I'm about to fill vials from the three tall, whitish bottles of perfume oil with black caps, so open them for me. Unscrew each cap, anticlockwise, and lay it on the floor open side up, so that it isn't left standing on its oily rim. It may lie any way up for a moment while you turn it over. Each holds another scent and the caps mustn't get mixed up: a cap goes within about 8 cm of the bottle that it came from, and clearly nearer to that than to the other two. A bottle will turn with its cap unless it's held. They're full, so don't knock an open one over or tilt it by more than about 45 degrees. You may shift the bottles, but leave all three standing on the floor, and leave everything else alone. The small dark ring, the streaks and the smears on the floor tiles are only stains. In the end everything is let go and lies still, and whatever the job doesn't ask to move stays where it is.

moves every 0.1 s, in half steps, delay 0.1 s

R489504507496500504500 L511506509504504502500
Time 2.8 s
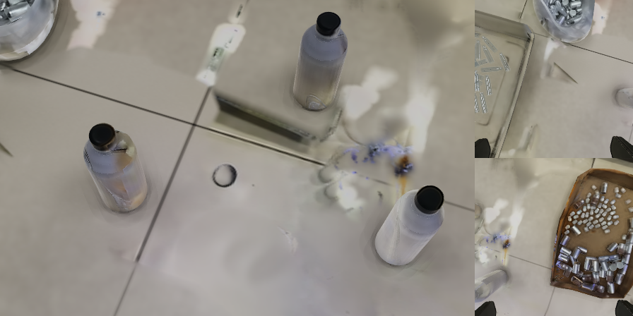C566 R590615319501588547600500498092 L413612322499587550600502499093

R475510512493500507500 L522512516508506501500
R450518525487500513495 L541522528514512503500
R435518534485502515495 L553522533522514504500
R439510534487506515500 L551518527522512504500
R437504534489510513495 L552518523520510502500
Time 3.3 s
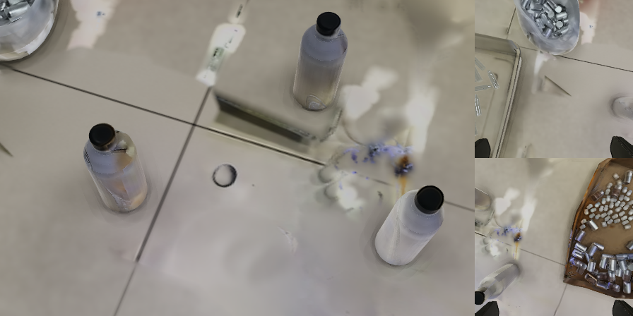C566 R582621322494593537600506501088 L420618329503583556599503490093

R433502532489512513495 L557520527522510500500
R425506535487512513500 L563524530522512500500
R446502527491512511500 L544518518516506500500
R445504529491514509495 L544516518516506498500
R439502530491514507495 L550512523522506498500
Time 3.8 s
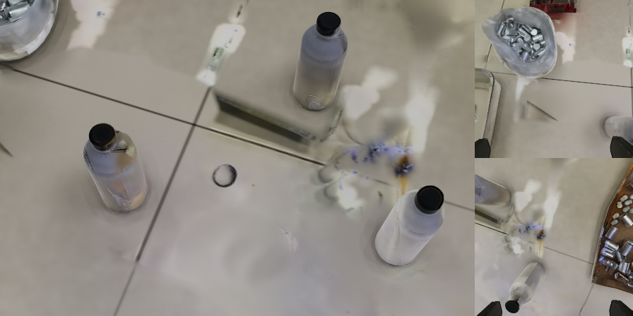C566 R569626328489596526599512497082 L433624336510575565598505480093

R425508535488512505500 L565516526524510498500
R444506527492512505500 L546512516516506498500
R447508529494514503494 L545512514514506497500
R441506534494516501494 L554512521520506496500
R427512539492514501500 L569520524520510494500
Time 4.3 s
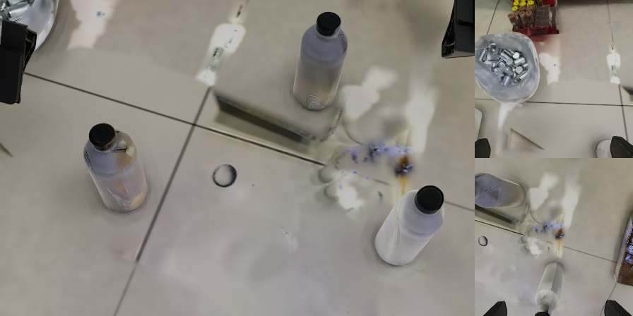C566 R557630333488598517599514492075 L445628341517565574596507472093

R445512531494514501500 L549520513512506497500
R449516531496516500494 L550524515510504497500
R447514537498516498494 L560524518514504495500
R434520542498516496500 L572530519516508495500
R449518533498514496500 L549530511510504497500
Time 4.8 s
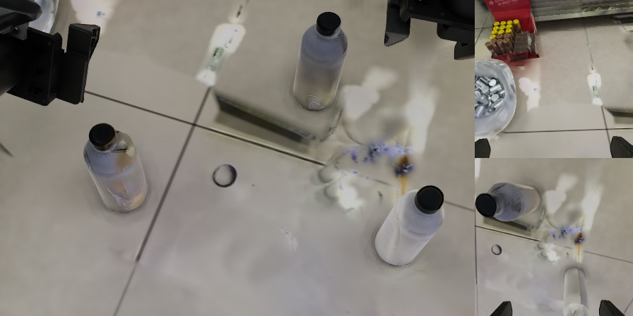C566 R544635340490599511598512486068 L459632346526554580593507465093

R457520532500514496495 L549528509510504495500
R461516536504516498495 L559522512513504493500
R454520543504516498500 L575528511513506493500
R463516532502512498500 L553530505508504495500
R474512523502510498500 L551530503508502495500
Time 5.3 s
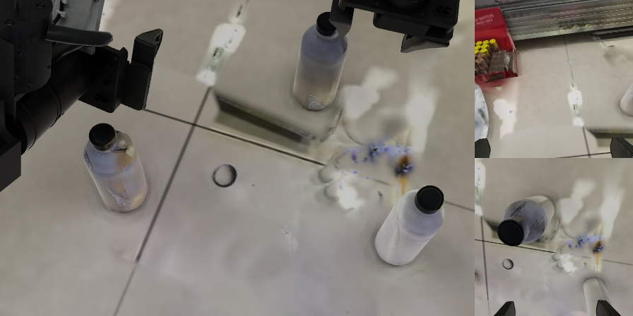C566 R535642346493599509597509479063 L473637348534544583591506459093

R482504520506510497500 L559526505513504493500
R480502522508508497500 L575532503513506491500
R484502518506506497500 L550534499506504495500
R487502513504504500500 L550534497506502495500
R493496509 L558526497511502491500
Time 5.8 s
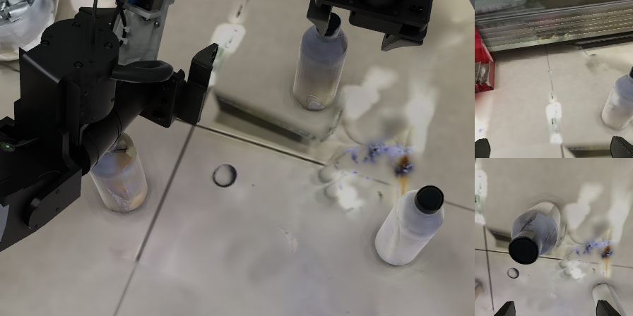C566 R532645349495599509597507476063 L487642349541535584589505454093

R495492507 L574538493511504491500
R495492507 L548538493506502495500
R495492507 L543540492506500495500
R495492507 L551534491509502491500
R496496504 L565544486509504489500
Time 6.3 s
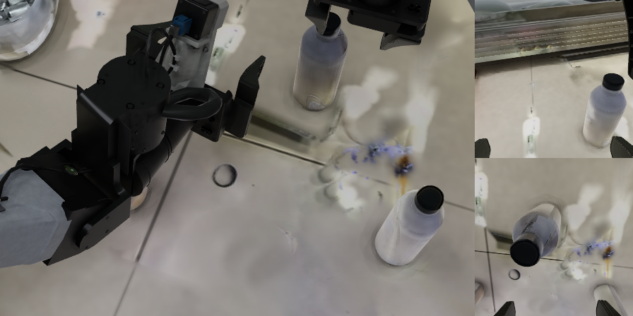C566 R531644349495599510596508475063 L500647348547524585587504451093

L545544488504502496500
R498504500 L533540487504500496500
L529528489505498493500
L531532487505500493500
L527534487
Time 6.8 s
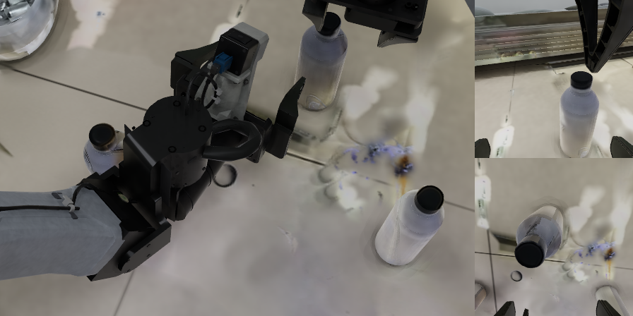C566 R531644350495599511596508474063 L510653345551516584585502448093

L521526490502500496500
L515514493
L514510495504498496500
L514508495503498494500
L514512495
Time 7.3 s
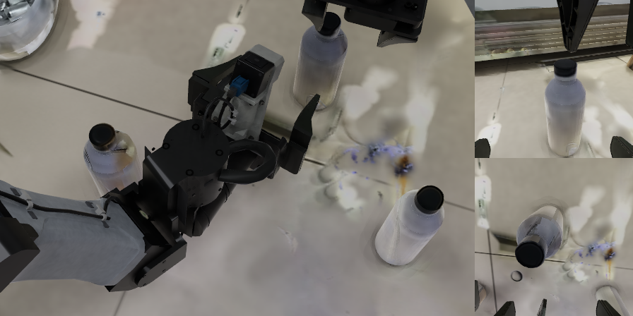C566 R531644350495599511596508474063 L514658343552514584585501447093

L514514495502500496500
L514508497
L512504497
L508498499
L508492501503498494500
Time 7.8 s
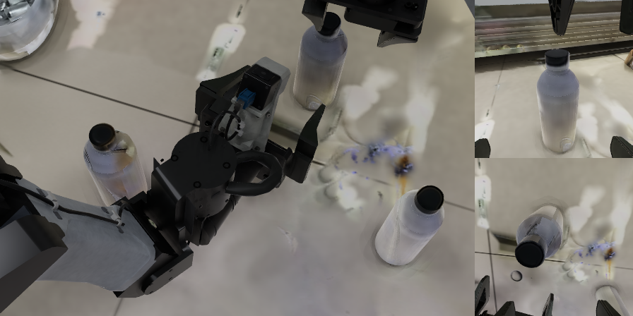C566 R531644350495599511596508474063 L515661342553514584584501446093

L506494501504498496500
L506496501
L506494499
L506492501
L504492502
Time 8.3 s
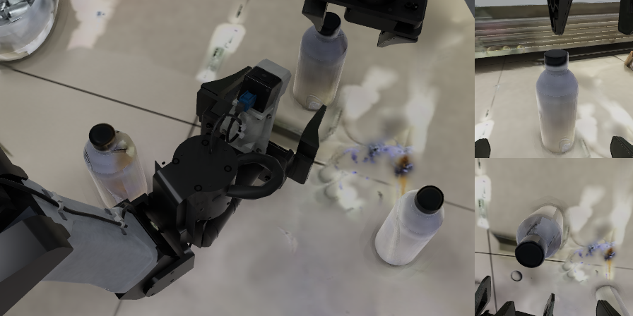C566 R531644350495599511596508474063 L515661342553513584585501447093

L504494504
L504494504
L502494502
L502496500
hold
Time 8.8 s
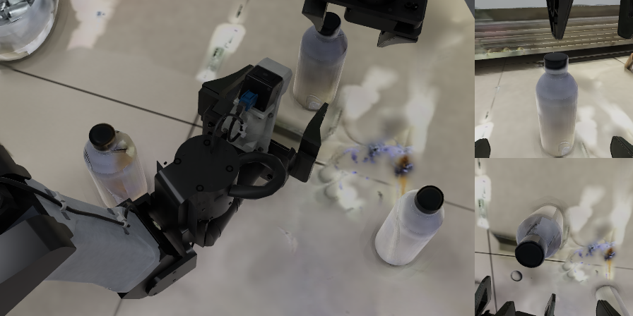C566 R531644350495599511596508474063 L516660342552512584585501447093

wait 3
L507508507
L512518517502500498500
L523540530504502498500
L528560542504502498500
L523556534
L520550536502502502500
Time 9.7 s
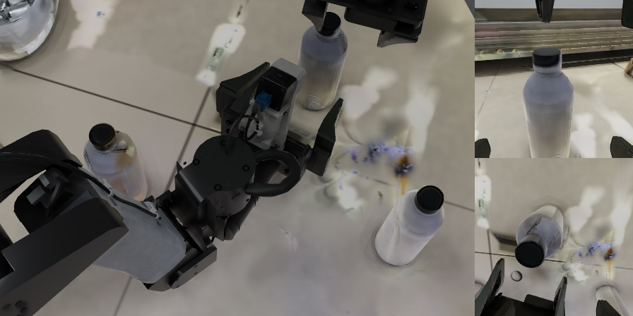C566 R531644350495599511596508474063 L521666347553507585585499447093

L516534539
L516532539506502499500
L509532531
L509526527502502504494
L508516525502502504494
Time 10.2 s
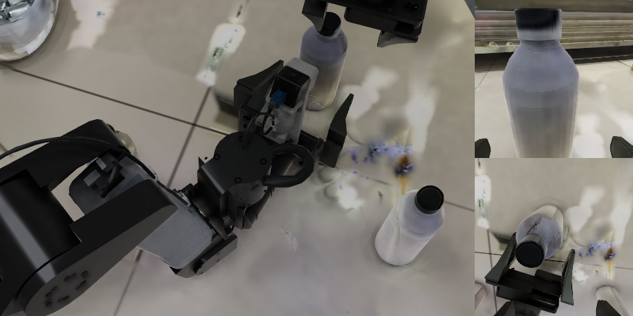C566 R531644350495599511596508474063 L526673353553504585585498447091

L506512524
L502516522501502506500
L500520520499502506500
L498520516499502508500
L500520516499502508500
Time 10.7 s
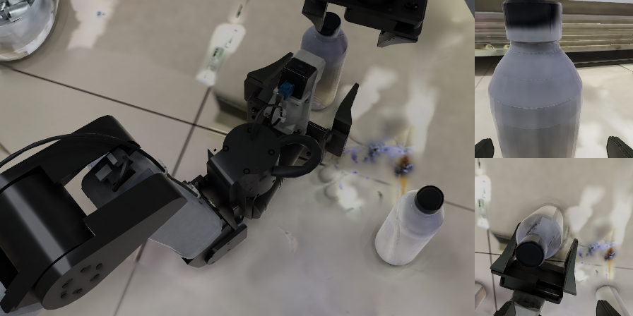C566 R531644350495599511596508474063 L528673356553502585585497447087

L502522518499502508500
L498520516499502508500
L495520513499502508500
L493518511499502508500
L493518509499502508500
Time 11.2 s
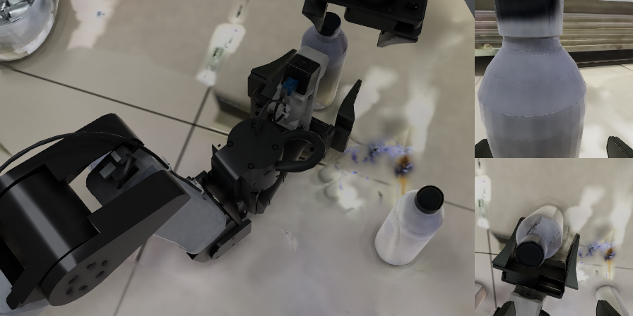C566 R531644350495599511596508474063 L529674358553502585585497447087

L493518507497502508500
L493518507497502508500
L495514507499502506500
L496508502
L500508500
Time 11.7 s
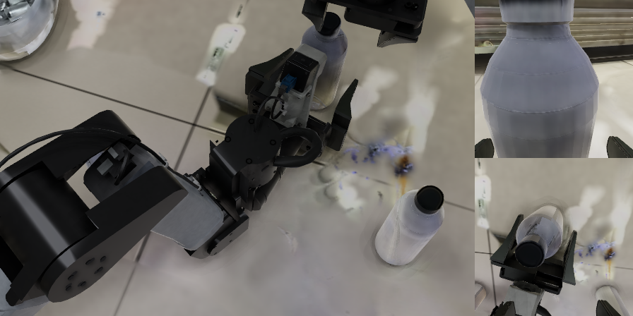C566 R531644350495599511596508474063 L528675359553504585585499447087

hold
hold
hold
hold
L498500500500500500460
L498500500500500500460
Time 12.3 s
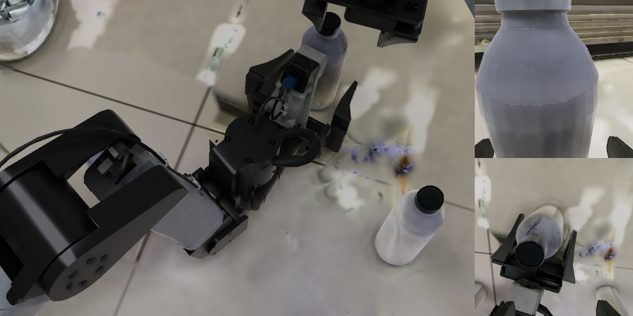C566 R531644350495599511596508474063 L529676359554504584584500446076

L498500500500500500460
L500500498500500500460
L500500498500500500460
L500500498500500500460
hold
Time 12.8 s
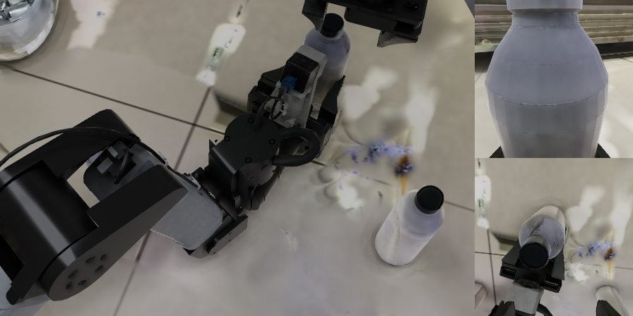C566 R531644350495599511596508474063 L528676359554505584584500446053

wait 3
L500498496
L501496494
L506492483
L511490473
L513490463
L518490454
L520490452
L518490458
L515490464
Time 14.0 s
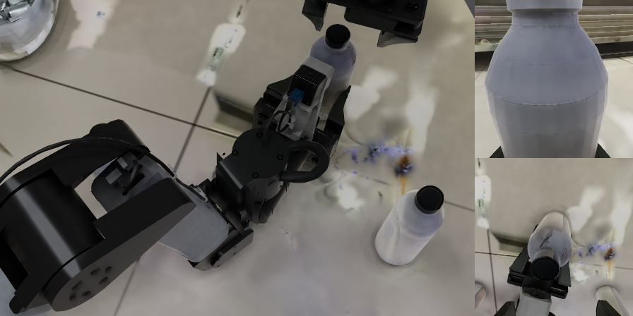C566 R531644350495599511596508474063 L530676355553504585585500447053

L511492469
L511494467
L513496465
L511496469
L511498471
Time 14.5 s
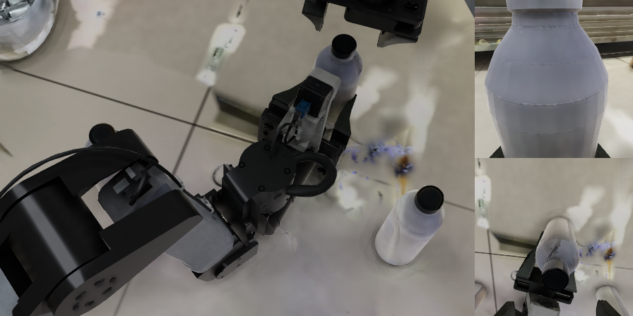C566 R531644350495599511596508474063 L531676352552504585585500448053

L510500475
L508500477
L508500477
L508500479
L508500479
L506500479
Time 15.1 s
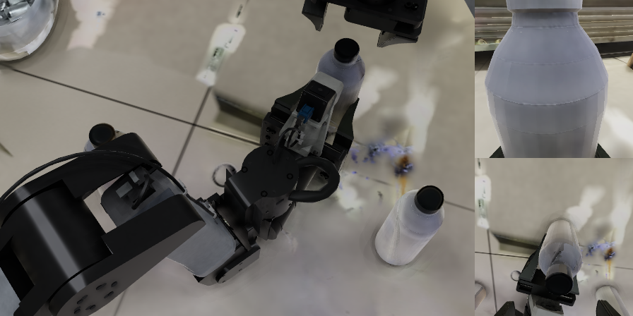C566 R531644350495599511596508474063 L532676350552503585585500448053

L506500481
L505500489
L502500496
hold
hold
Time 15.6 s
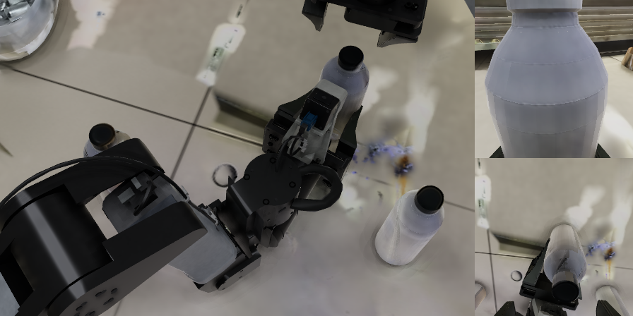C566 R531644350495599511596508474063 L533676348553504585585500447053

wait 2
R500504500498506500500
R502506500498510500500
R502510498496520500500
R504516496494530501500
R503520492490540501500
R505524485488546499500
R504532484486548497500
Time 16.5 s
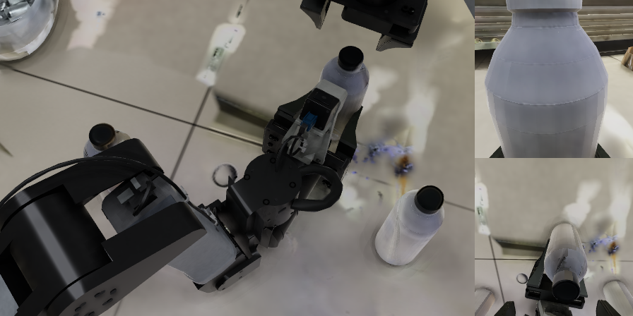C566 R531645349495599510592508462063 L533676348553504585585500447053

R506540481484546498500
R505534485486534497500
R505532489487526495490
R501530494490520497490
R501536494489518495495
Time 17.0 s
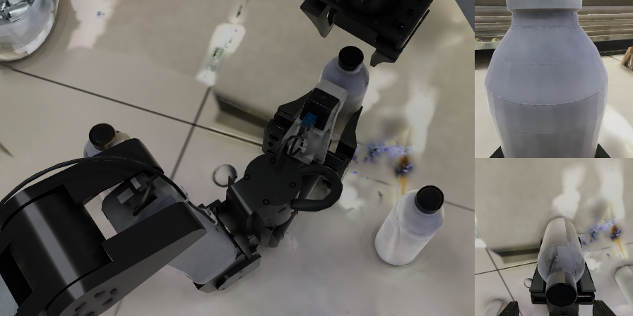C566 R531648348497600506582505443056 L533676348553504585585500447053

R503540494487518495500
R503542494485514493495
R503544494485512493495
R502536496489510495500
R502524498494508497500
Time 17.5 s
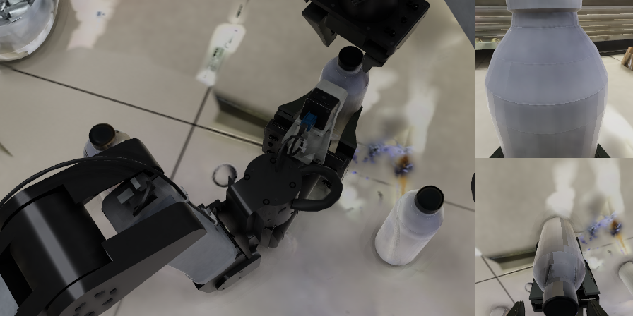C566 R531651347499600502577502436049 L533676348553504585585500447053

R502518496494506497500
R501518494494504497500
R502518496494502497500
R502518496494502497500
R502518498496502496500
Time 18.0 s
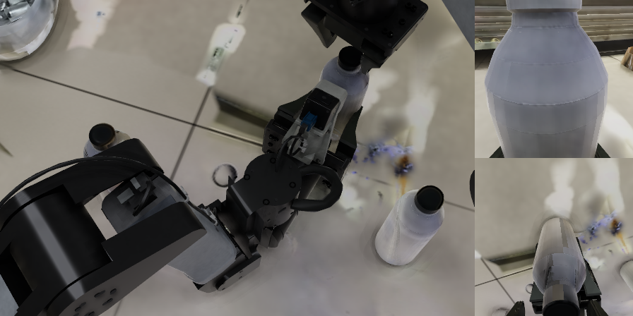C566 R531652347499600501576501435049 L533676348553504585585500447053

R502512498
R502508496
R504504496
R502504498
hold
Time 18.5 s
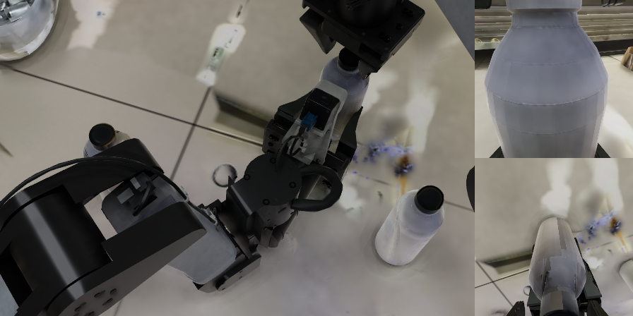C566 R531654347501600499575499434049 L533676348553504585585500447053

hold
hold
R500498500500500500460
R500498500500500502460
R500498502500500502475
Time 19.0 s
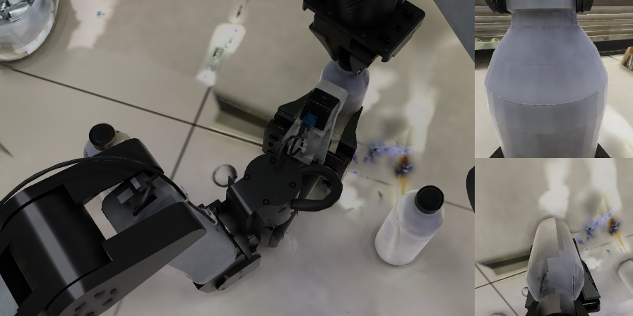C566 R532654347501600499575498434026 L533676348553504585585500447053

R500498500500500502475
R500498500500500502475
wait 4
R500498500500454500490
R500496500500406500490
R500496500500368500490
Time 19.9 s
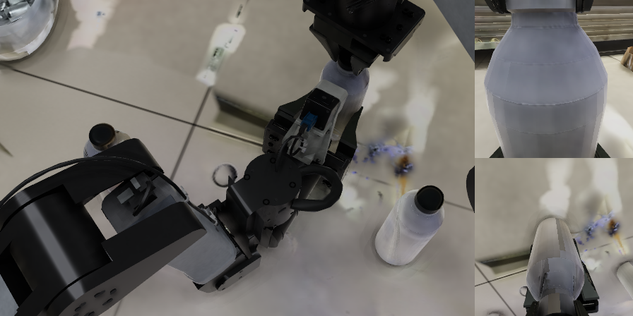C566 R532654347501600499581498441026 L533676348553504584585500447053

R500494500500348500490
R498494502500338500490
R498492502500334500490
R500492502500334500490
R500492502500332500490
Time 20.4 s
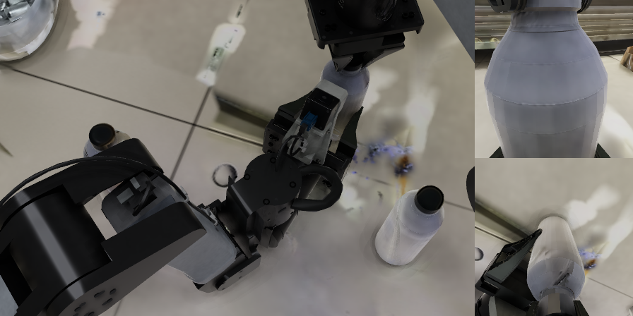C566 R532654347501600499596499527026 L533676348553504584585500447053

R500490502500332500490
R498492500500332500490
R498484500504378500490
R498476502508424503490
R498464502511460505490
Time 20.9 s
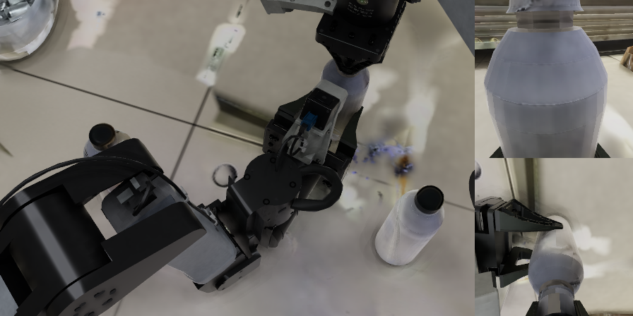C566 R532653347501600501538499593026 L533676348553504584584500447053

R498450500513480507490
R496450500513490507490
R496452502513494507490
R496454502513496507490
R496454502513496507490
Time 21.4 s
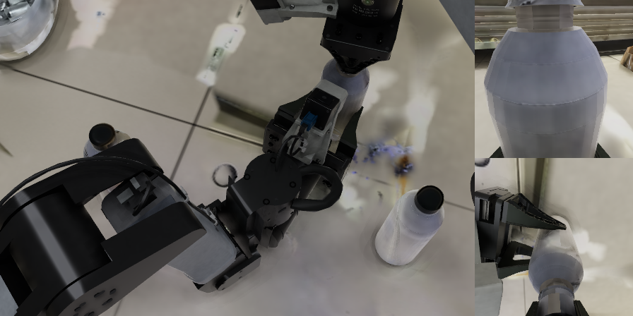C566 R532652347501600501527499596026 L533676348553504584584500447053

R498454502511498507490
R498454502511498507490
R496460504511498507490
R496474502507498505490
R498490500
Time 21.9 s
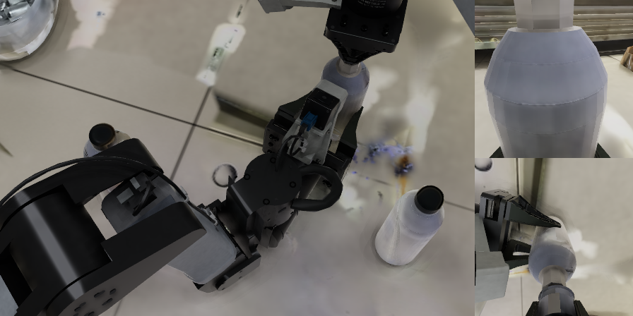C566 R532647347498600506526494596026 L533676348553504584584500447053

hold
R500506500
R498506500
R500506500
R500506500
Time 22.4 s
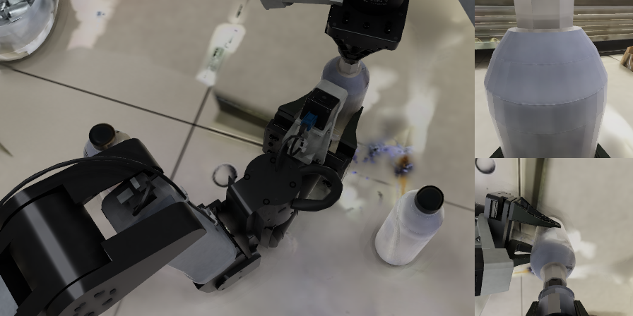C566 R531646347497600507525494597026 L533676348553504584584500447053

R500506500
R500506500
R500506500
R500506500
R500506500
R500504500
R500504500
R500504500
R500504500
R500504500
R500504500
R500504500 L500500500500500500514
R500504502 L500500500500500500506
R500504500
hold
R500504500
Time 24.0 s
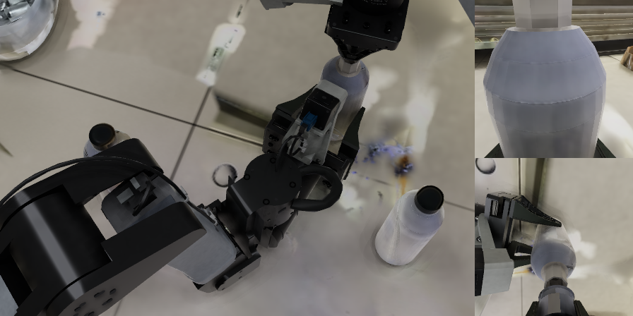C566 R531646347497600507525494597026 L533676348553504584584500447059

R500504502
R500504500
L500500500500500500514
L500500500500500500514
L500500500500500500507
hold
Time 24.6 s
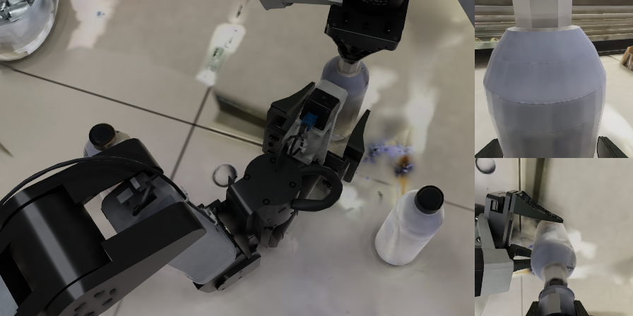C566 R531646347497600506525495597026 L533676348553504584584500447072

hold
hold
R502498500502502502490 L497492494500500500510
R502496498503504506490 L493486487500500500510
R501488494505510514490 L481466466498500498508
R503470490510516523490 L475438450
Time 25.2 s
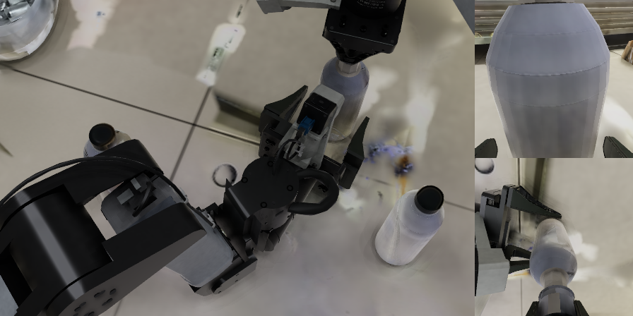C566 R531649347497600505525496597026 L531679346553508584584501446083

R505456489510516521490 L486424463503500492500
R507446487513518527490 L485412465500500484500
R503452488515520531490 L472420460494502482500
R504462484511518527490 L472430462495502484500
R504460484511520531490 L479424468489504473500
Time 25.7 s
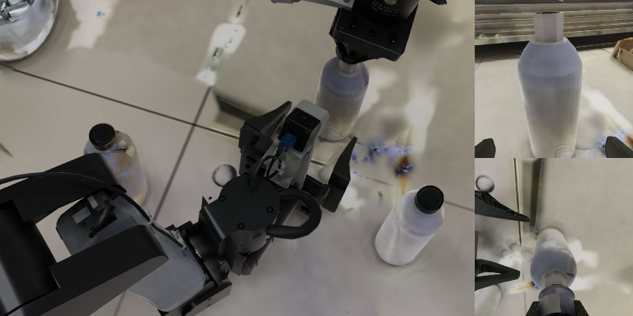C566 R531647346485598511534494594026 L526671337555510583583499445085

R501462486516522537490 L481426468481508468500
R501464486516524543490 L487428473472512460500
R498464482514524545490 L496422478471516452500
R497466484514522547490 L502428484469518449500
R495468484512520547490 L503440488465518451500
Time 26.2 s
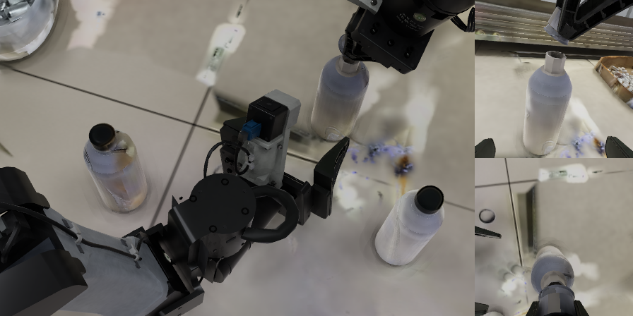C566 R531645347466590526547493588026 L522661331561513578579478442085

R494470482512518547490 L501444492463516451500
R493470485512516547490 L501440492463516451500
R492470483513512549490 L503438490463514451500
R494468482513510549490 L503438490463514451500
R494468478513508549490 L503438490463514453500
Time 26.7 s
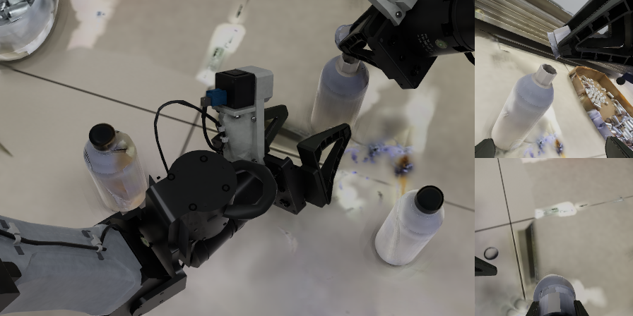C566 R530643347446573541557497582026 L522654329570514570565446446085

R494466476513504549490 L501440490461514453500
R495464472512502547490 L501436490461514453500
R497464470512500547490 L501434490461514453500
R497464464514496547490 L501434490461512453500
R500464458514492545490 L503432488461512453500
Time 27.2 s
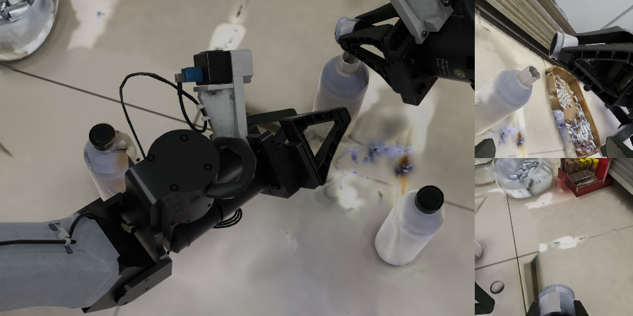C566 R529640347429547552560501580026 L522648328577513562546420460085

R501466450512488543490 L503430488462512455496
R501464446514486541490 L501428490462512455500
R502466440514482537490 L501422490462512455500
R502472440511482531490 L503422492464510457500
R503478449504484524490 L505428493474508462500
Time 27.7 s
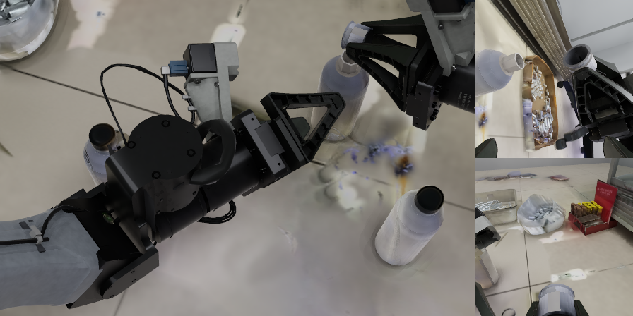C566 R530634340417518552554502584026 L522642325583512555525405482082

R502482456502486518490 L506430497481508468500
R504482459503490514490 L504432500485506471500
R504482461505492512490 L502428502489504473500
R507482465507492511490 L502428502492504475500
R505482471505494510490 L502432504494504478500
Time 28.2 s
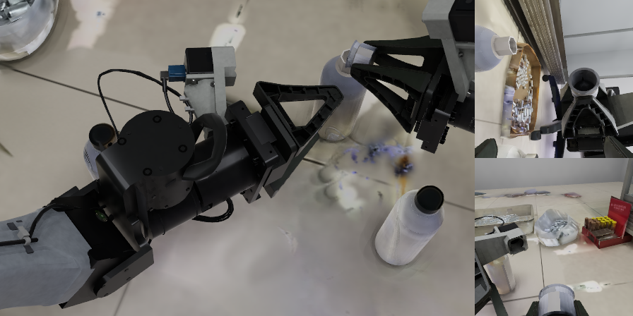C566 R530632334412507546547502588026 L522640323586510551513401497082

R506486473503494508490 L502434504494504478500
R506486473505494508490 L502432504496504478500
R508486475505496506490 L502432504498502480500
R506490481 L501434506502502484500
R507490485 L501438506505500485500
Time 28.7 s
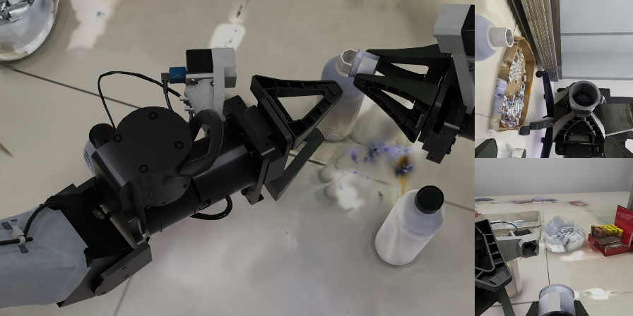C566 R530632331410503543543502590026 L523638323587509549507400505082

R507488489 L501440506507500487500
R507488489 L501442508507500487500
R507488489 L501442508507500487500
R507488489 L501452506505500489500
R505490493 L498472502503500494500
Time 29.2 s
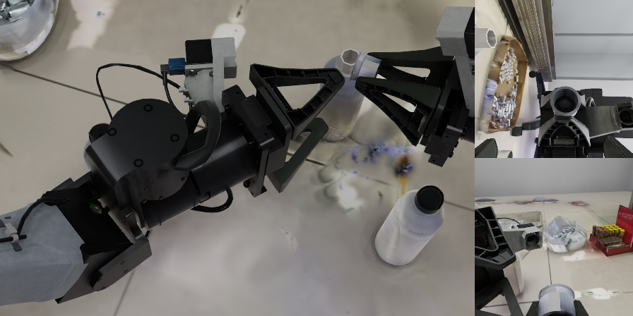C566 R530631330409502542542502591026 L523633323587504549503400503082

R502496498 L500490500
R502500500
R500500500
hold
hold
